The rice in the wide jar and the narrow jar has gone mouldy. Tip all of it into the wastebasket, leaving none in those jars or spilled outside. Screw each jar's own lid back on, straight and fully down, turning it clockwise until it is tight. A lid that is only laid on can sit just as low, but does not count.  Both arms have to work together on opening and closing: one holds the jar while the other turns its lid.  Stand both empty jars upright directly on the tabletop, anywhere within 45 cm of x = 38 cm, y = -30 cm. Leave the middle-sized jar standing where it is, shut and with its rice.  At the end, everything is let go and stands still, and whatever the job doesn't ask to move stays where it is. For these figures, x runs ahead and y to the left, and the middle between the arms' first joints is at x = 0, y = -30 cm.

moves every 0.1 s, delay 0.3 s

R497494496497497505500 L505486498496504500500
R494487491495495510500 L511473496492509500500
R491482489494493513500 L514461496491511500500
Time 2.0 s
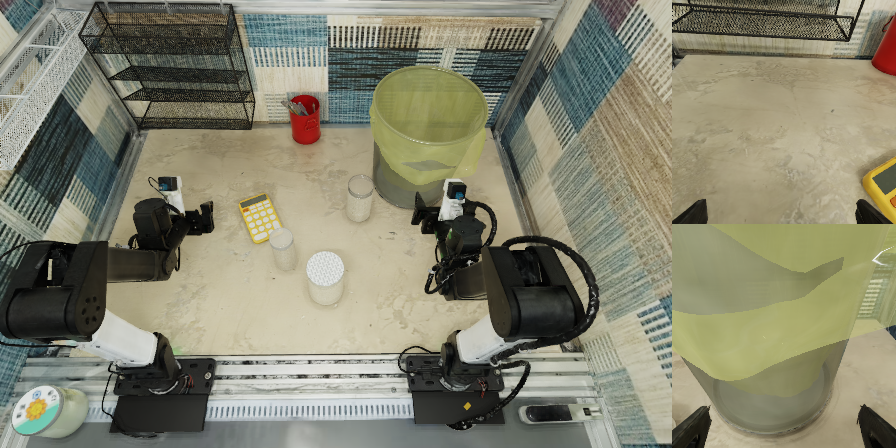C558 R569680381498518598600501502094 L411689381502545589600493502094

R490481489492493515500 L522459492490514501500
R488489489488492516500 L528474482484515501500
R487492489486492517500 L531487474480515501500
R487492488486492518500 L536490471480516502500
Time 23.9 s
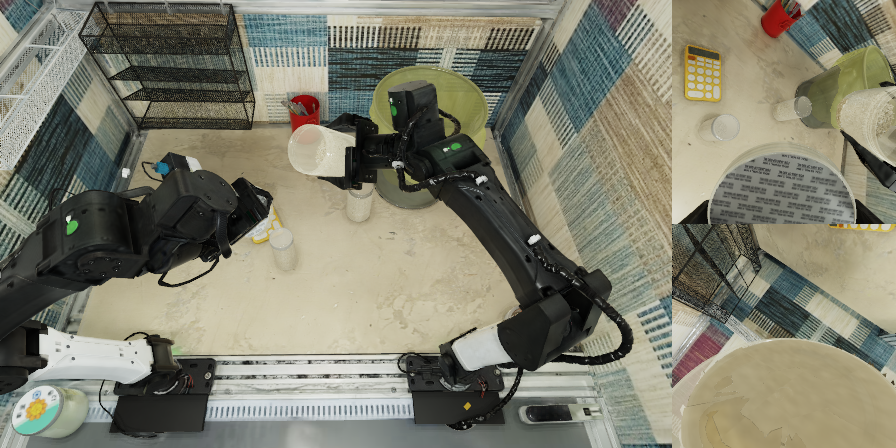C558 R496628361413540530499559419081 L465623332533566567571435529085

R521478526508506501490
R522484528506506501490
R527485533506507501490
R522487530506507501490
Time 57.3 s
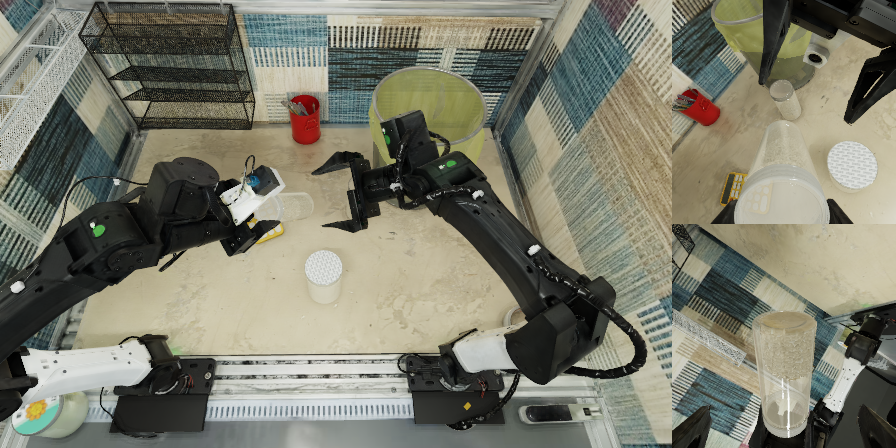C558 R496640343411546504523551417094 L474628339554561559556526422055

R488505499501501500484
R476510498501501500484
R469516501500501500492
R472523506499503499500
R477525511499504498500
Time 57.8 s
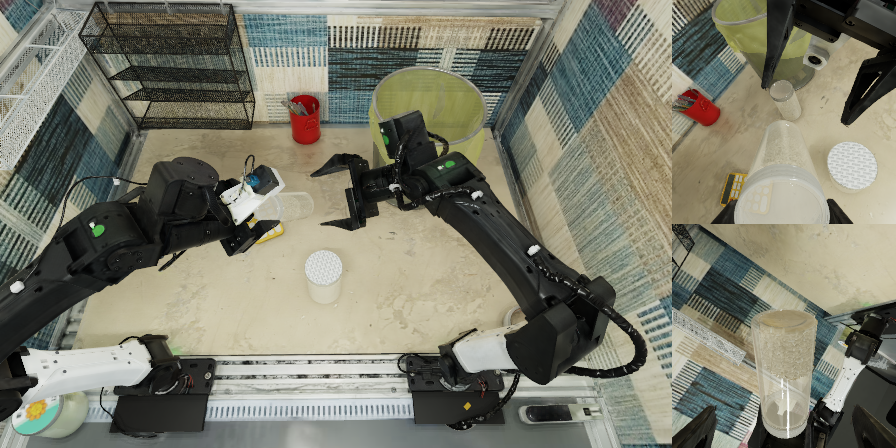C558 R493639342411545503523552418079 L474628339554560559557526422055

R487519510500504498500
R489514509500504498500
R491514508500504498500
R490515506500503498500
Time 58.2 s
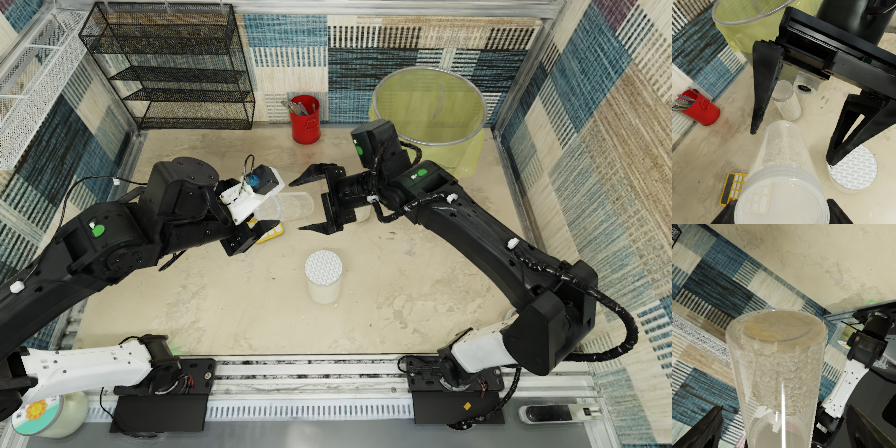C558 R484644342411545501524551418078 L474628339554560559557526422055

R491516505500503498500
R493515505500503498500
R493516505499503498500
R493517505499503498500
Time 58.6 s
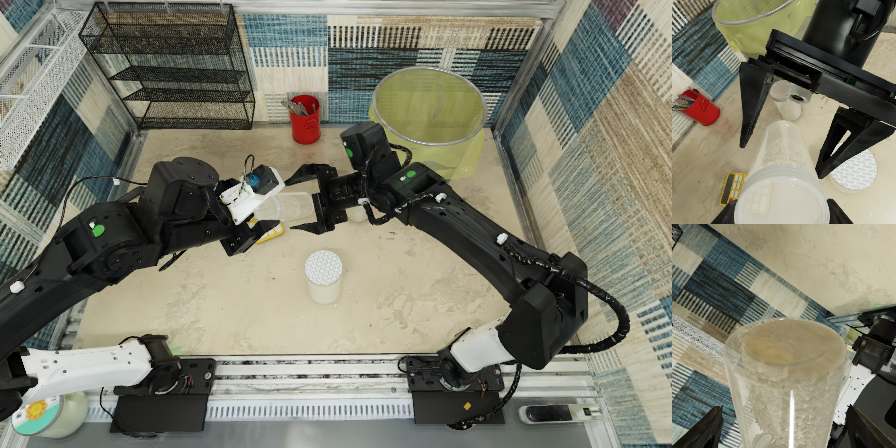C558 R481645343410544503523552418078 L474628339554560559557526422055

R494517505499502497500
R497516504499502497500
R499513504499502497500
R500511504500502498500
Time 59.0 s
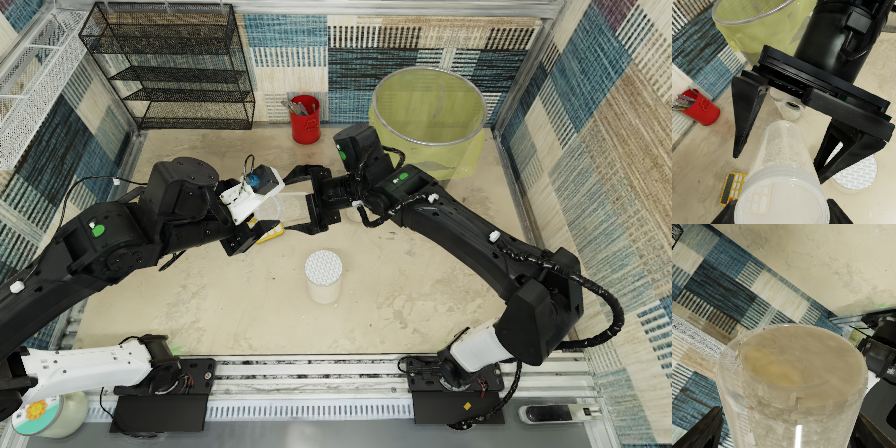C558 R478646343410544503523552418078 L474628339554561559557526422055

R501510503
R501510503
R501511503499502498500
R501510502
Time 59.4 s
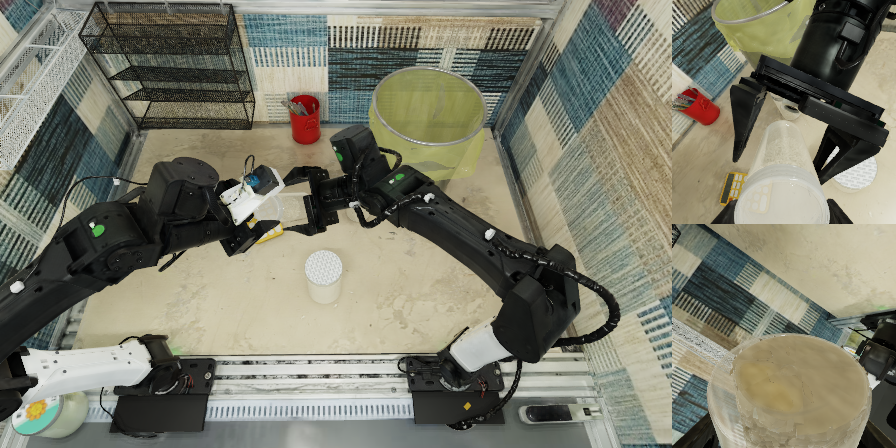C558 R478647343410544503523552418078 L474628339554561559557526422055

R501508502
R501504501
hold
hold
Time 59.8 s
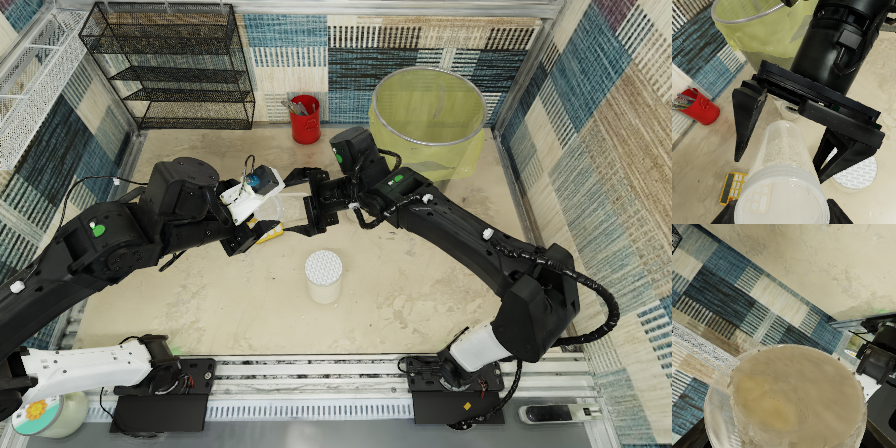C558 R478649344411546504523551417078 L474628339554561559557526422055

hold
R500500500500500500460
R500500500500500500460
R500500500500500500460
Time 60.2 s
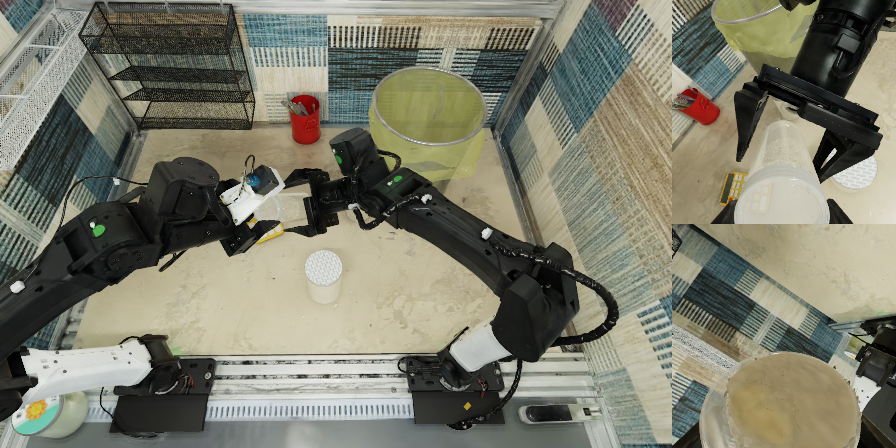C558 R478650344411546504522551417078 L474628339554561559557526422055

R500500500500500500460
R500500500500500500460
R500500499500500500460
L500499500497495496490
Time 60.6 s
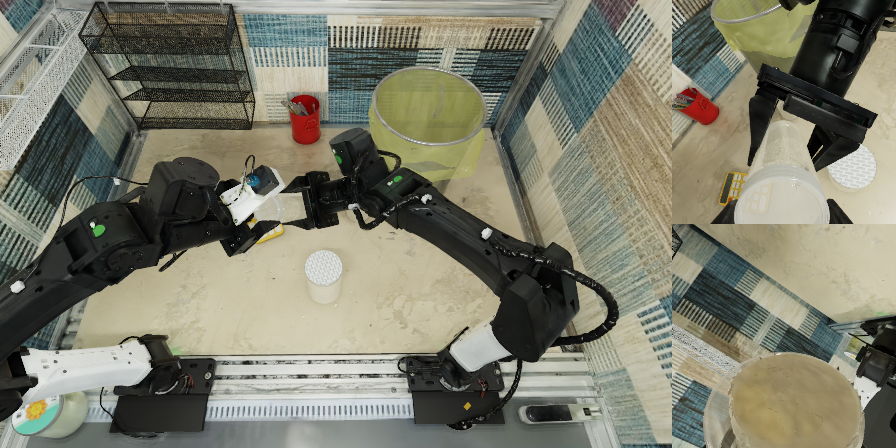C558 R478650344411546504522551417052 L474628339554561558556525421055

L500499500494489491490
L500499501491484487490
L500499501489481485490
L500499501488479483490
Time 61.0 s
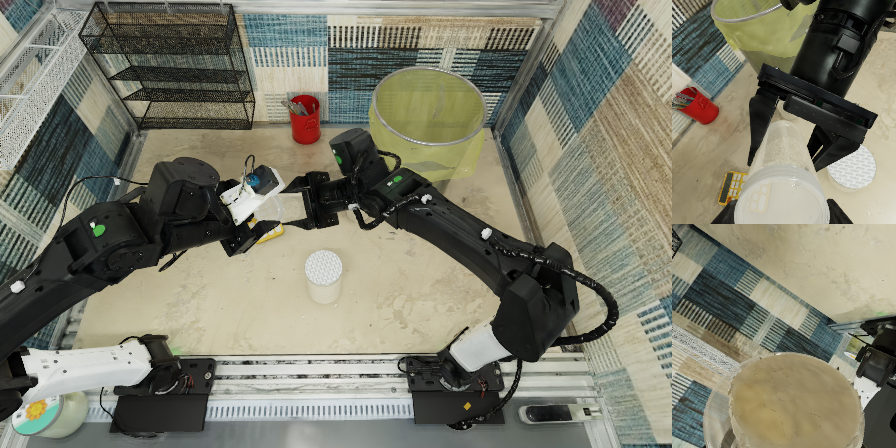C558 R478650344411546504522551417052 L474629339553561559559523423055

L499499502488478483490
L499499502488478482490
L499499502488478482490
L499499502488478483490
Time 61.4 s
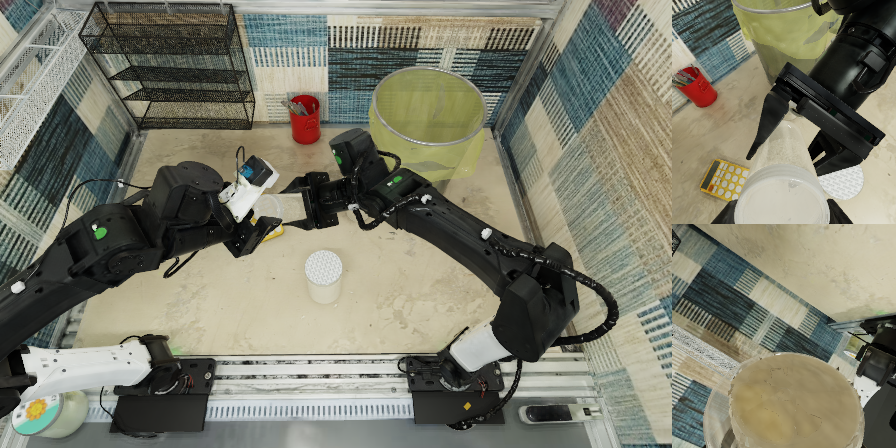C558 R478650344411546504523551417052 L473629339551561561572509431055

L499499502488478483490
L499499502488478483490
L499498502488478483490
L498498502489478483490
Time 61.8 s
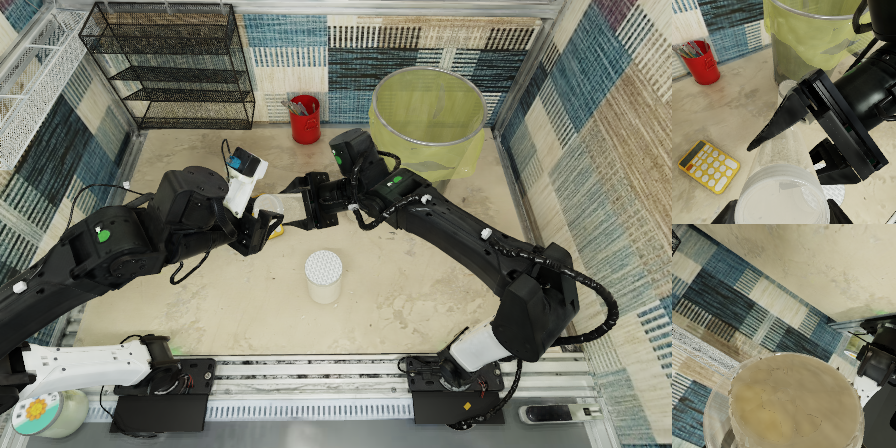C558 R478650344411546504522551417052 L472629339547561564585486450055

L498498502489478484490
L498498502489478484490
L498498502489478484490
L498498502489478483490
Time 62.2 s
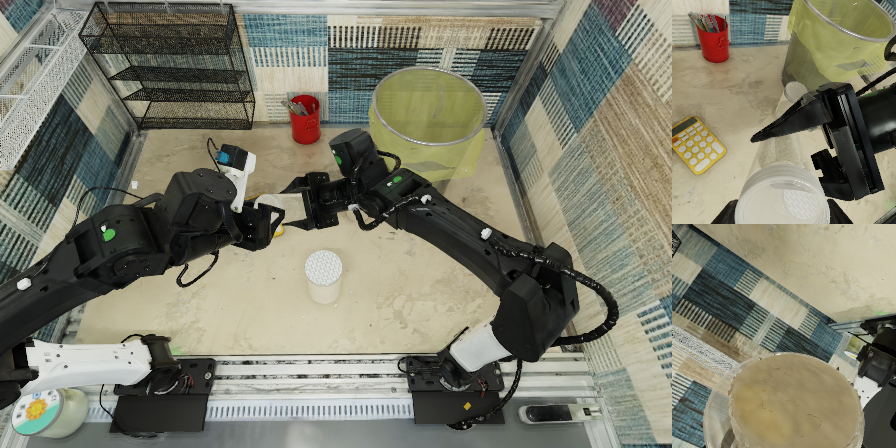C558 R478650344411546504522551417052 L472630339544562566590468470055

L498498502489477483490
L498498501489477483490
L497498501489477484490
L498498501489478484490
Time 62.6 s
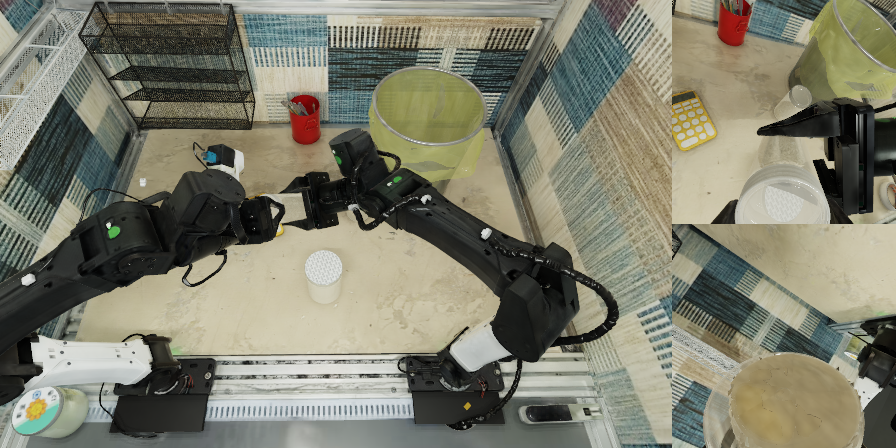C558 R478650344411546505522551417052 L471631339540564566588452493055

L498499502489478484490
L498500502493484489490
L498500502497489493490
L498500502499494497490
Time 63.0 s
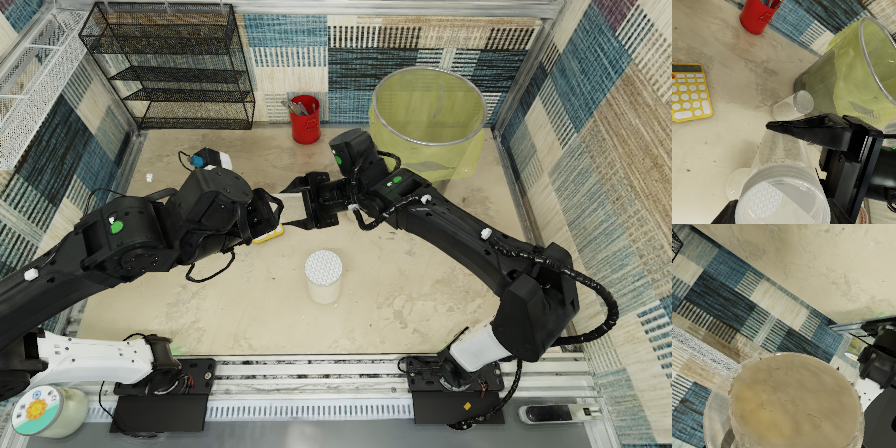C558 R478650344412546505522551417052 L470631338536566566578440518055

L498500502501496499490
L498500502
L498500502
L498500502
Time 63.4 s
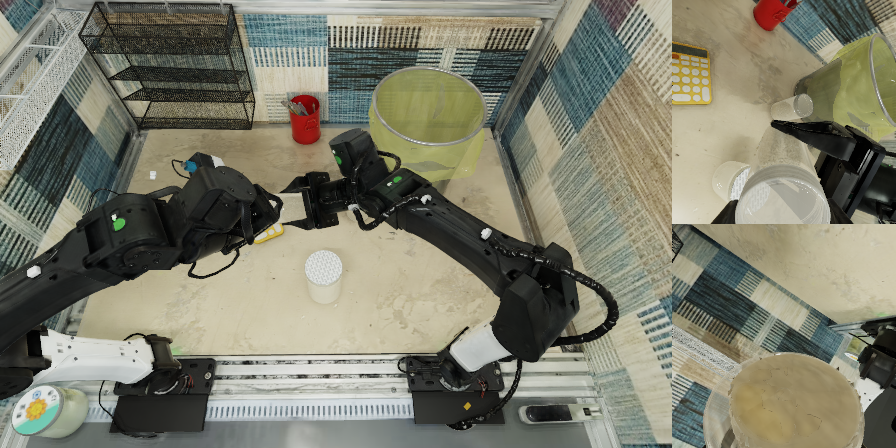C558 R478650344412546505522551417052 L470631338535567566573436526055

L499500502
L499500502
L499500502
L499500502
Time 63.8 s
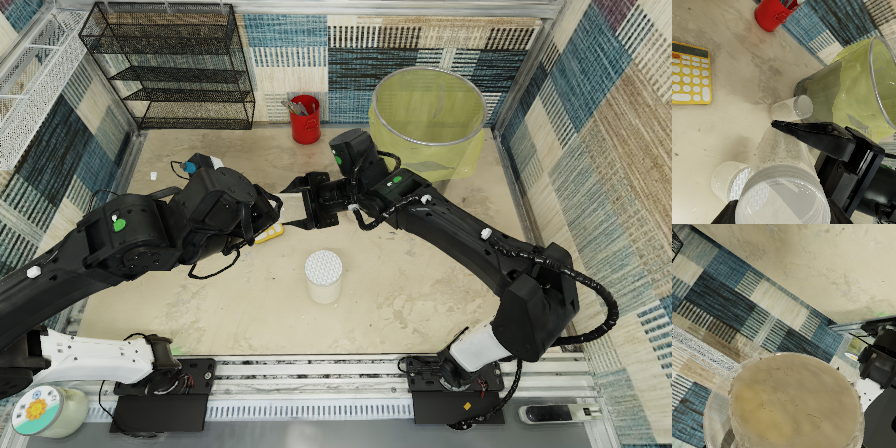C558 R478650344412546505522551417052 L470631338534566567572436526055

L499501502
L499500502
L499501502
L499500502
hold
L495492494
